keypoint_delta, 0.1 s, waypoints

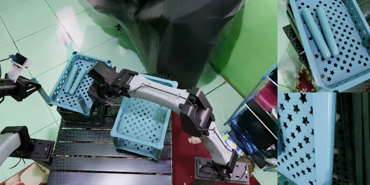R -176 845 437, -56 81 16, 78 58 -24, 12. L -371 748 435, 55 69 47, 78 -22 -59, 20. Camera 984, 0 88 48, 100 0 0

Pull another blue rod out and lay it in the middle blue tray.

R500500501514510497495495503 L497473501485503512518493489
